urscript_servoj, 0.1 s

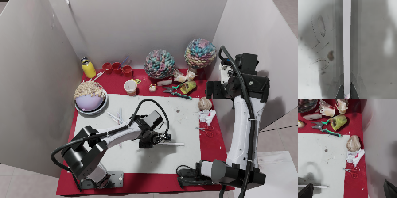R joints -14 78 100 -84 -5 -11, 281 -279 307, 48 -1 -88, -2 -100 0, 92. L joints -50 91 50 -41 8 44, 165 0 23, -2 -20 -98, -100 7 1, 7. Camera -96 5 931, 49 -1 -87, -3 -100 -1
servoj([-0.2451, 1.3687, 1.7396, -1.4594, -0.0947, -0.1849]) # right
rq_move(0) # right
servoj([-0.8738, 1.5942, 0.8647, -0.7138, 0.1474, 0.7700]) # left
rq_move(236) # left

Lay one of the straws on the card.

servoj([-0.8738, 1.5942, 0.8637, -0.7132, 0.1491, 0.7709]) # left
rq_move(253) # left
